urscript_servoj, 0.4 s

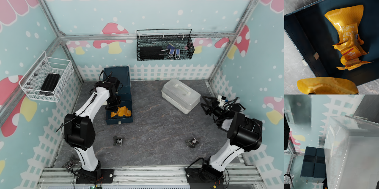R joints -31 106 41 53 -66 68, 413 -373 143, 81 58 -9, 4 -21 -98, 90. L joints -15 104 94 -73 2 -89, 353 207 144, 10 -6 -99, 96 -26 11, 31. Camera -119 45 883, 63 0 -78, -1 -100 0
servoj([-0.5378, 1.8421, 0.7097, 0.9326, -1.1568, 1.1923]) # right
rq_move(6) # right
servoj([-0.2688, 1.8239, 1.6431, -1.2746, 0.0292, -1.5513]) # left
rq_move(171) # left

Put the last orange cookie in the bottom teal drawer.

servoj([-0.1682, 1.9128, 1.5329, -1.0632, 0.0371, -1.8175]) # left
rq_move(255) # left
